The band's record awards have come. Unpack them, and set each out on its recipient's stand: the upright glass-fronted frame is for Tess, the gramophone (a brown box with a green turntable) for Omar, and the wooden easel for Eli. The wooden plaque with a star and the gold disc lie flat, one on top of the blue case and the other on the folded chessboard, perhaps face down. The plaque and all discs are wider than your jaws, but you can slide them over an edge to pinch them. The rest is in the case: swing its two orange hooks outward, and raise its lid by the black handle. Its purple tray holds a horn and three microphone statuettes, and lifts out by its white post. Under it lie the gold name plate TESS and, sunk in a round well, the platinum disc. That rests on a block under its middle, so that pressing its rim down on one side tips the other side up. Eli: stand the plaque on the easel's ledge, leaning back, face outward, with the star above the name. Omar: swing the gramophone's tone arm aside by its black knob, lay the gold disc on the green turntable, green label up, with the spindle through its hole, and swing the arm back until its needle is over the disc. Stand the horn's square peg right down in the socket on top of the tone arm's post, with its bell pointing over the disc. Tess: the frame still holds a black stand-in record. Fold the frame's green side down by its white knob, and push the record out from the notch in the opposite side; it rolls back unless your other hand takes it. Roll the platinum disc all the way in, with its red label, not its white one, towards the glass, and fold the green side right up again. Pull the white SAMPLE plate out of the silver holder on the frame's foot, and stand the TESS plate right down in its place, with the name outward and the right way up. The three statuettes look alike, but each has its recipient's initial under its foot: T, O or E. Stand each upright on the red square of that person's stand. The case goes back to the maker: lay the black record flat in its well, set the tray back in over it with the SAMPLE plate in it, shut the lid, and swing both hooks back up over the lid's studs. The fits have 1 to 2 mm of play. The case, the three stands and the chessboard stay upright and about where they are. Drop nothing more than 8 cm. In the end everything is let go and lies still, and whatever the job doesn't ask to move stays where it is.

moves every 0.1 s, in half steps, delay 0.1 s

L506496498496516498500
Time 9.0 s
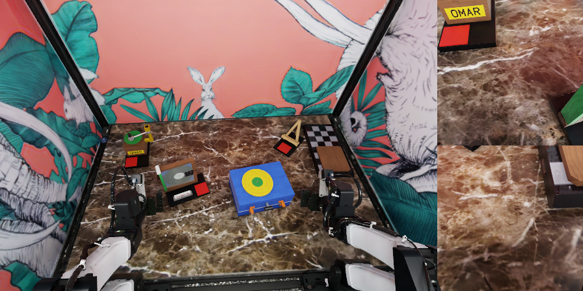C551 R590697352505559580600496497096 L434688349492552585600509504096

L510494494492530498500
L498480496492542496500
L490460500496552496500
L479446511500552496500
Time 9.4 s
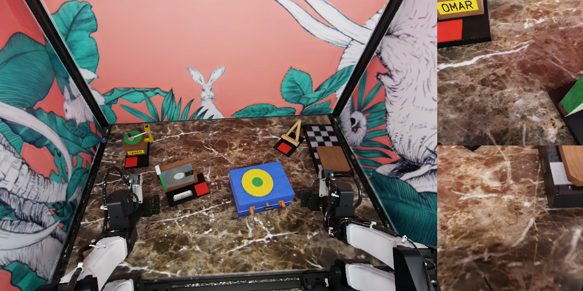C551 R590697352505559580600496497096 L431688348500555583600507496096

L479446515500554498500
L483458527498550498460
L482464535498546498460
L484468547498542498460
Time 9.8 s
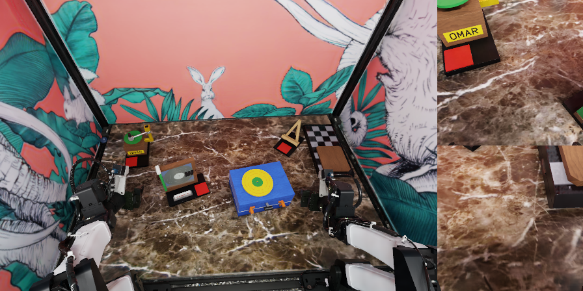C551 R590697352505559580600496497096 L422680353514555583598507479068

L484466553498538498471
L483468561498534496480
L483472561498532496494
L489476564496530494500
